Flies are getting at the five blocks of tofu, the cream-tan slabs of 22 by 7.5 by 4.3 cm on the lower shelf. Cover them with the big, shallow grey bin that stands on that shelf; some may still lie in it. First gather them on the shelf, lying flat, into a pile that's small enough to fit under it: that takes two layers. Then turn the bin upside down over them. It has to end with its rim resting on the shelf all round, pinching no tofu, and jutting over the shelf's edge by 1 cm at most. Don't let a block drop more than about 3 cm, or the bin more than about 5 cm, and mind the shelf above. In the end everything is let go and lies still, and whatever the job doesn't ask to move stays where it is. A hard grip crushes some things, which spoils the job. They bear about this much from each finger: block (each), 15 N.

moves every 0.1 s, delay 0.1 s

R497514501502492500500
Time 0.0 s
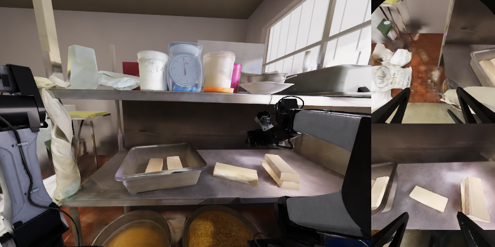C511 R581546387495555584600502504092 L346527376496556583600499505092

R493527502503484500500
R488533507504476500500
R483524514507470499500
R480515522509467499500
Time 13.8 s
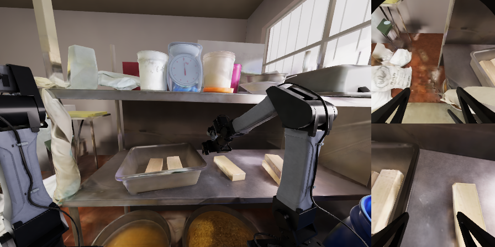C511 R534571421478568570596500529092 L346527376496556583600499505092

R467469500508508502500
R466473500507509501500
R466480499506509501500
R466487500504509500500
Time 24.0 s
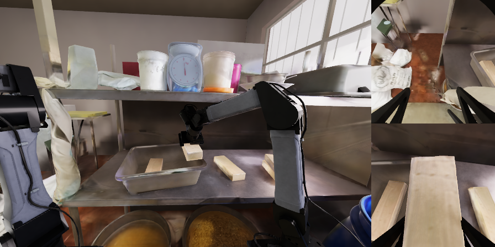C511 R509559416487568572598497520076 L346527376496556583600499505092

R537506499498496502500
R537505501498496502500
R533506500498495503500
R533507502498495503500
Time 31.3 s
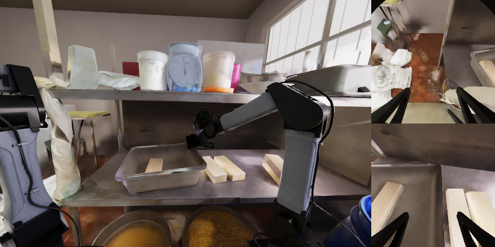C511 R512561417479558579597501526092 L346527376496556583600499505092

R465504495499509498500
R464504495498509498500
R464505494497509497500
R466507493497509497500
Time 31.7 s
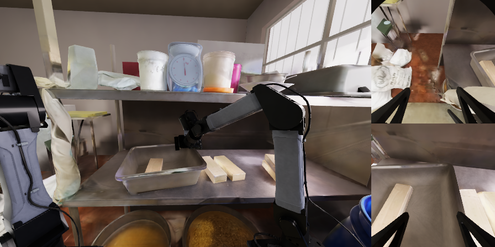C511 R497561415480558579597502523092 L346527376496556583600499505092

R467509492496509496500
R467512492496508495500
R467513492496508495500
R468516491495508495500
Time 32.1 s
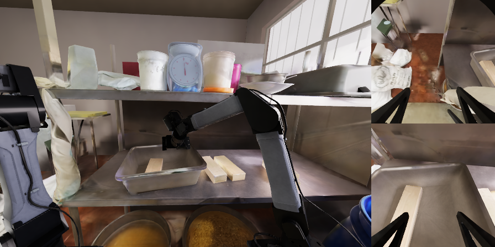C511 R482562414482560578598503520092 L346527376496556583600499505092

R468518491494508494500
R469519491494508494500
R471524490493508493500
R474528489492508492500
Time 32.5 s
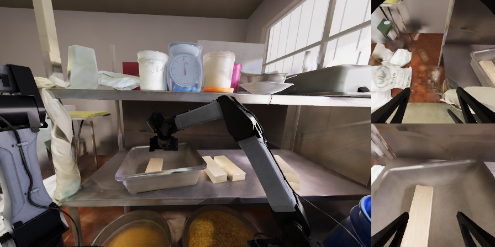C511 R467565413484563576599505516092 L346527376496556583600499505092

R477529490492508492500
R488526491493507491500
R499528491493506491500
R506528493493505491500
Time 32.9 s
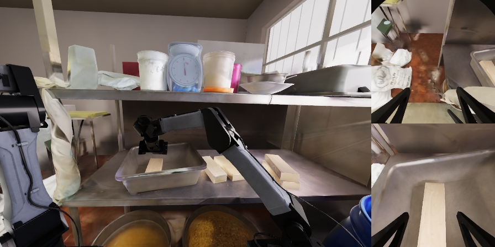C511 R458571412487567573599505513092 L346527376496556583600499505092

R505528495494504492500
R503527495494503492500
R503526495494503493500
R504523494495502493500
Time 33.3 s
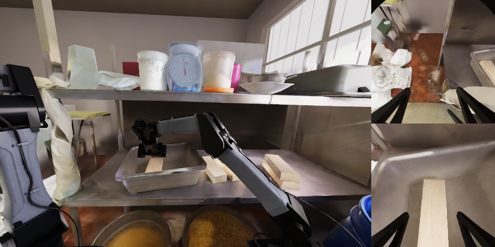C511 R457575412491570571599503510092 L346527376496556583600499505092

R504522494495502494500
R503521494495501494500
R501521494494501495500
R503521493494501494500
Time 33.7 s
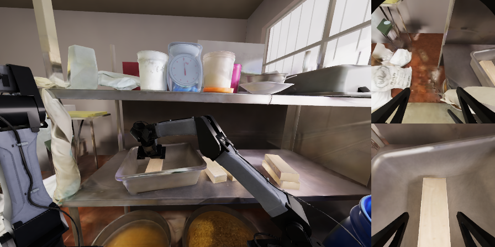C511 R456578413491571570600503509092 L346527376496556583600499505092

R504519493495501494500
R506517493496501494500
R506515493496501494500
R506514493496501495500
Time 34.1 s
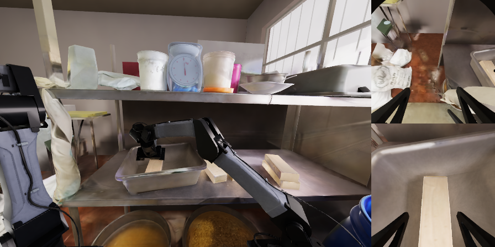C511 R456579413492572569600503509092 L346527376496556583600499505092

R506514494496501495500
R506514494497501495500
R505512494497501495500
R504508495498500496500
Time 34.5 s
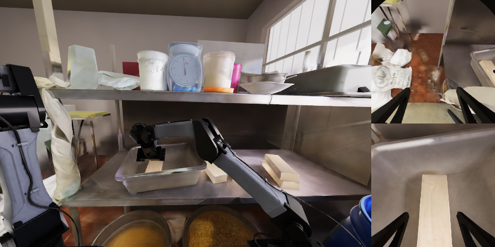C511 R457582412494574567600500508092 L346527376496556583600499505092

R502503496
R501500497
R500499498
hold
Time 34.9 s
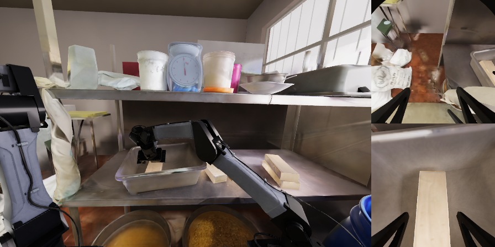C511 R457583411496575566600498508092 L346527376496556583600499505092

hold
hold
hold
hold
R500497501
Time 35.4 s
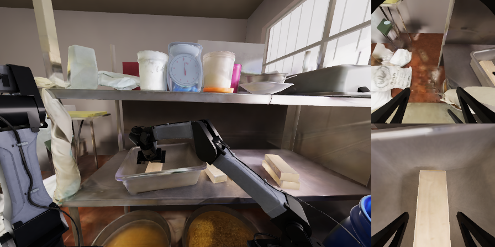C511 R457584411496575566600498508092 L346527376496556583600499505092

R499495501
R499495502
R499495501
R498508504
R497521506501501501500
R498533508
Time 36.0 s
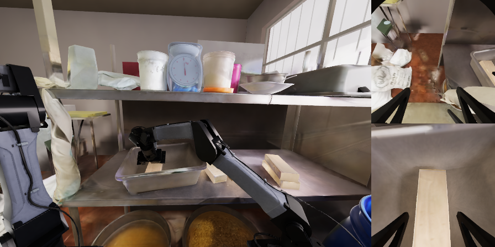C511 R457585411496575566600498508092 L346527376496556583600499505092

R498541510
R499536510501501501495
R499527509500501500495
R499519507500501500495
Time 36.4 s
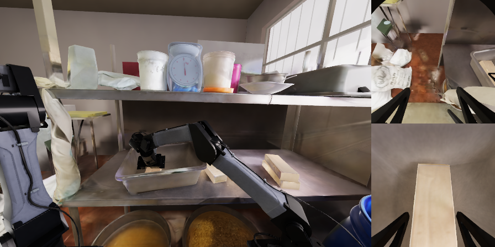C511 R457592411495575567600499508087 L346527376496556583600499505092

R499514506500500500495
R499512506500500500495
R500512505500500500495
R500512504500500499495
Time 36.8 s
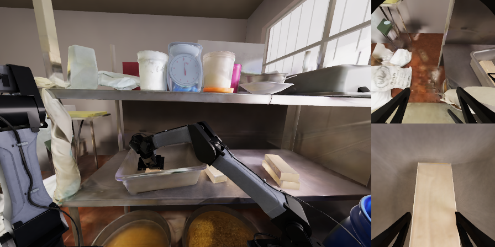C511 R456593412495574567600499508081 L346527376496556583600499505092

R499511503500500500495
R499507501499500500495
R498502500499499501495
R498500500499499501495
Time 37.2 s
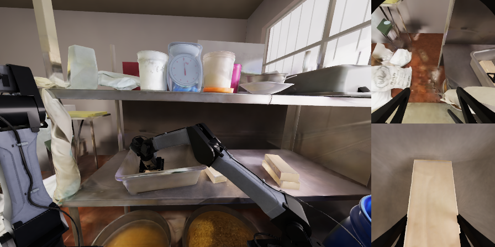C511 R457596412497574567600498507076 L346527376496556583600499505092

R498500499499499501495
R498489499500499501495
R498478500500499501508
R500458500
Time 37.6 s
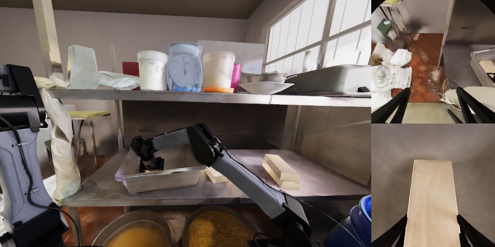C511 R457596412497574567600498507076 L346527376496556583600499505092

R502438501502498501500
R512421503505496501500
R512424505508498502500
R509426506509499504500
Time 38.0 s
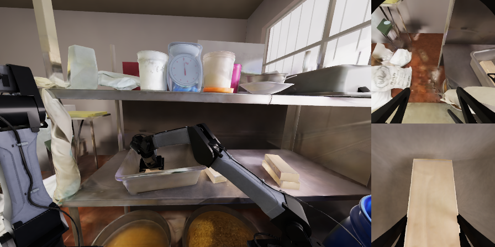C511 R458595411497578562599494512076 L346527376496556583600499505092

R506426508510501506500
R505426508510502507500
R504426508510502508500
R504426508510502508500
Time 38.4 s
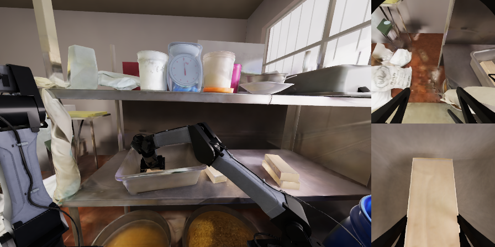C511 R459595411498579561599492513076 L346527376496556583600499505092

R503427509511502508500
R511414511512501509500
R510424510511501508500
R525429511511499507500
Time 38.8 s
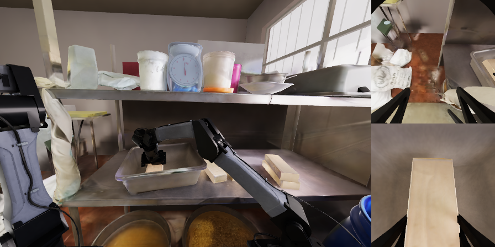C511 R461582411495577563599495514076 L346527376496556583600499505092

R535437513510498506500
R543451511509496504500
R535456513509496506500
R521459513509495510500
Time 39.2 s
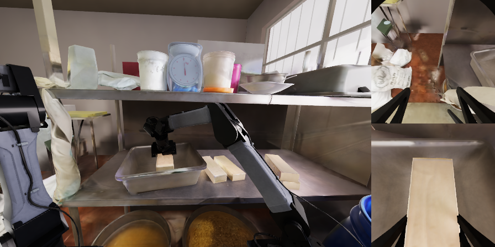C511 R478572413497576565598490515076 L346527376496556583600499505092

R506462510509495512500
R499467508508494512500
R496471506507495512500
R495474505507495511500
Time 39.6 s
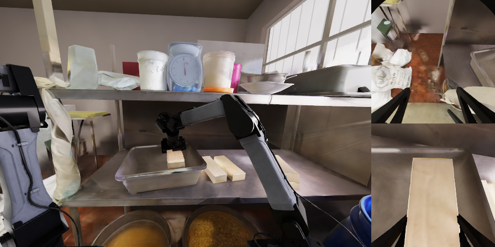C511 R485569414495574567598490518076 L346527376496556583600499505092

R494474506507496511500
R495473508507497511500
R495471509507497512500
R495470508507497512500
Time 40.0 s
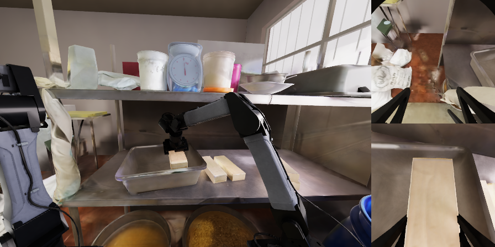C511 R488569414494575566598490520076 L346527376496556583600499505092

R494470507507497512500
R491471507507498512500
R488473507507498512500
R486474507507498512500
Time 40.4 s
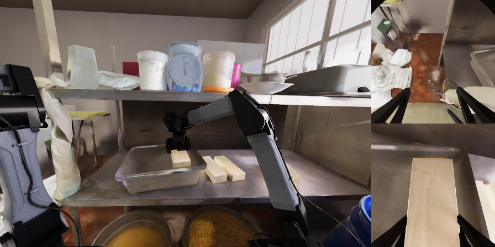C511 R491568414493574567597491520076 L346527376496556583600499505092

R485475506507498511500
R486474506507498511500
R486474507507498511500
R487475506507498511500
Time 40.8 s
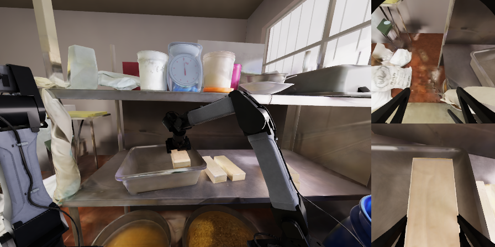C511 R490567414491574567597493521076 L346527376496556583600499505092

R488480506506499509500
R491488505504499506500
R494496504502500503500
R496501502
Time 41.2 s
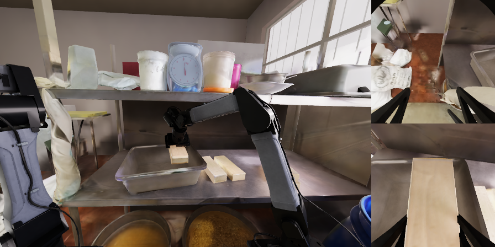C511 R488562415485569571598499522076 L346527376496556583600499505092

R497502501
R498502501
R498502501
R498502501
R498502501
R498502501
R498502501
R499502501
R499502501
R499502501
R509500501 L494506487500499500460
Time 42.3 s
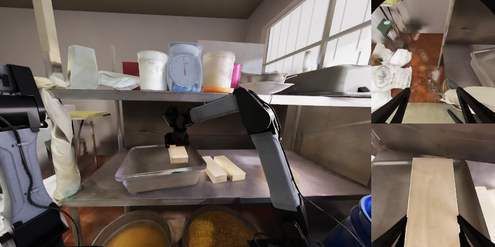C511 R487561416485569571598499522076 L346527376496556583600499505092

R519498500 L488511475500498499460
R528496498499499500500 L484517464500498499473
R527496497 L491517473500500497493
R533490495 L505521475500502496500
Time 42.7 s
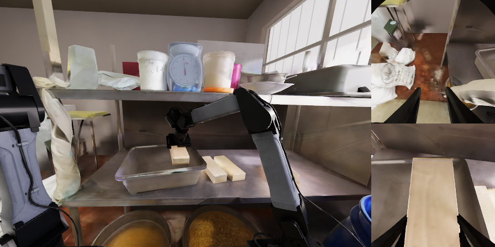C511 R492564416486571569598499521076 L340528366490555583599502511046

R535485494 L515524473500502495500
R540485492501497501500 L522525466501501495500
R532487494 L520512472501501497500
R531488496 L529504477502502500500
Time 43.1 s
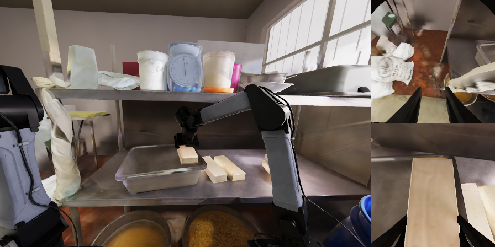C511 R503562416487571569598499520076 L342537357491557581599496513046

R531492496502497501500 L537503481502502501500
R536495494501497501500 L545510477502501499500
R529495494501497500500 L534506482
R529493497501497501500 L536506489502501498500
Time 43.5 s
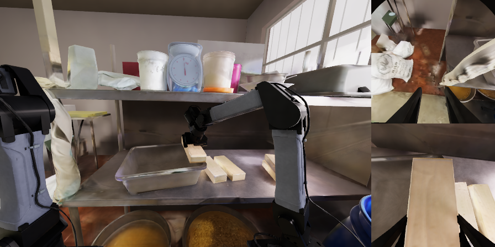C511 R513561417487571569598499519076 L351540350490557581599498514046

R529493497502496501500 L541509494502501497500
R533495496501495502500 L550512494502500496500
R527495495501496501500 L540506495502500497500
R526495497502496501500 L539505499502500497500
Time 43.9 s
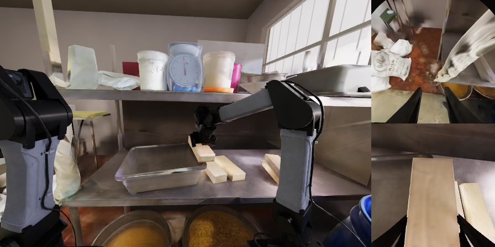C511 R524560418488571569598499518076 L362543348490557581599498514046

R525496497502495502500 L540509503502500496500
R530498496501495502500 L548514505501499495500
R523497496501495502500 L537508504501499496500
R524497499502495502500 L535508508500499496500
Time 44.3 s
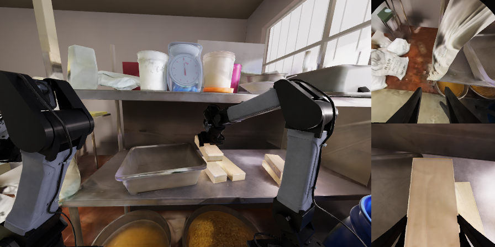C511 R534560419489571569598499517076 L375546349491557582599497514046

R522499500502494502500 L534512509499499494500
R526502501501494502500 L541518512498499493500
R519501499501494502500 L529512508498497495500
R517504502501494502500 L525513510497496495500
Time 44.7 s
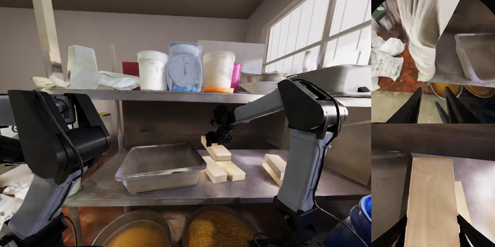C511 R544562421490572569599498516076 L387549352495557582599493510046

R514508505501493502500 L524515513497495494500
R516513509500493503500 L530519517496496493500
R510513507500493503500 L518513511497494495500
R506525507498494502500 L511511515497492495500
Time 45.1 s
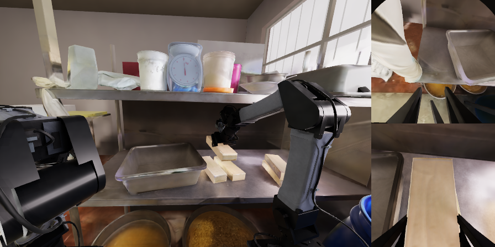C511 R552562424490571570599498516076 L400553357503559580599489505046

R500537507496493502500 L509513521496490494500
R498547507495492502500 L517518528496493494500
R495541503495492502500 L506510521498491497500
R495537501496494502500 L499507525499487498500
